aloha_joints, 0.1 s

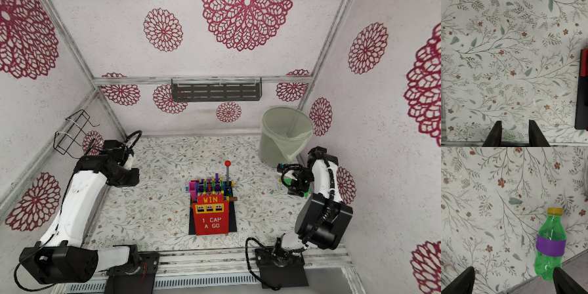R joints -28 88 73 -72 -13 -86, 264 -404 154, 16 16 -97, 85 -52 6, 81. L joints 0 76 79 -76 1 -1, 267 302 234, 31 -1 -95, 0 -100 1, 25. Camera -116 -46 884, 65 -3 -76, -4 -100 0
[-0.007, 1.329, 1.385, -1.322, 0.009, -0.016, 0.27, -0.494, 1.541, 1.275, -1.258, -0.224, -1.507, 0.85]

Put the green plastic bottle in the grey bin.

[-0.007, 1.329, 1.385, -1.322, 0.009, -0.016, 0.26, -0.552, 1.568, 1.230, -1.112, -0.116, -1.543, 0.86]
